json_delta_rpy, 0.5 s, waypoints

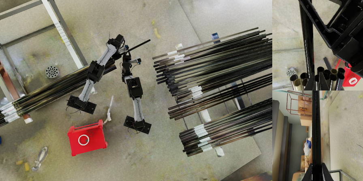R 533 48 -1, 96 23 -18, -14 -17 -98, 17. L 438 119 29, -9 -14 -99, -66 -74 17, 10. Camera 5 24 1647, 15 -9 -98, 34 -93 14

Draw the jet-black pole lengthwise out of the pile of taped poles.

{"right": {"position": {"x": 33.7, "y": -29.7, "z": -14.7}, "rotation": {"roll": -6.7, "pitch": 4.9, "yaw": 3.6}, "grip": 0.13}, "left": {"position": {"x": 1.4, "y": 0.6, "z": -5.0}, "rotation": {"roll": 0.1, "pitch": 0.3, "yaw": -0.3}}}
